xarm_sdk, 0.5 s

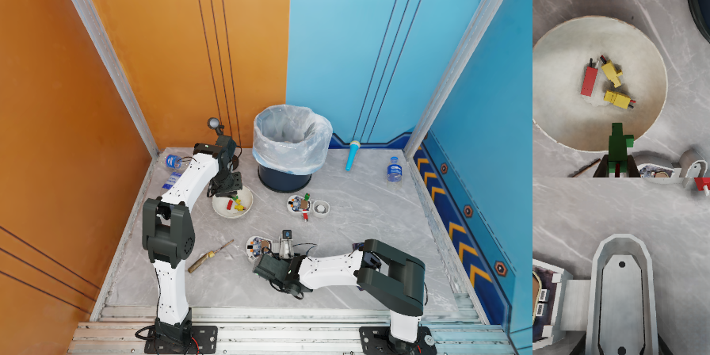R 243 0 14, 70 -1 -72, -1 -100 0, 42. L 420 182 125, 15 -15 -98, 11 -98 16, 12. Camera -123 51 882, 63 1 -77, 1 -100 -1
right.set_servo_cartesian([243.0, 0.4, 13.7, 179.7, -44.2, -0.3])
right.set_gripper_position(382)
left.set_servo_cartesian([419.9, 181.6, 124.8, 170.6, -7.3, 7.7])
left.set_gripper_position(109)

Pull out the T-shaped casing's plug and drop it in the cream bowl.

right.set_servo_cartesian([233.7, -13.8, -6.2, 172.6, -40.5, 6.0])
right.set_gripper_position(0)
left.set_servo_cartesian([443.9, 193.1, 117.4, 170.4, -8.8, 5.8])
left.set_gripper_position(364)
